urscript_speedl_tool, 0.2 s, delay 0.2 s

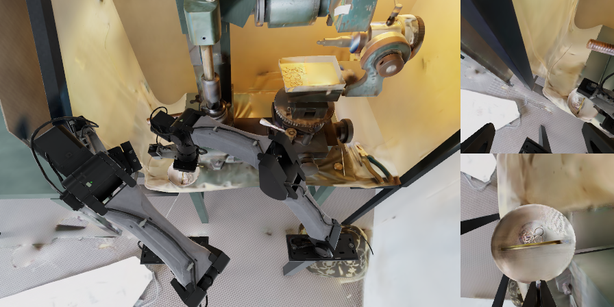R -160 711 397, -17 98 11, 11 -9 99, 4. L -301 503 288, -34 73 60, 87 0 49, 92. Camera 823, -2 85 53, 100 2 0

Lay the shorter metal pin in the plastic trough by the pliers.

speedl(in_tool([-0.119, 0.018, -0.072, -0.02, -0.08, 0.22]), a=5) # right
rq_move(255) # right
speedl(in_tool([0.001, 0.004, 0.002, 0.00, 0.00, 0.00]), a=5) # left
rq_move(0) # left
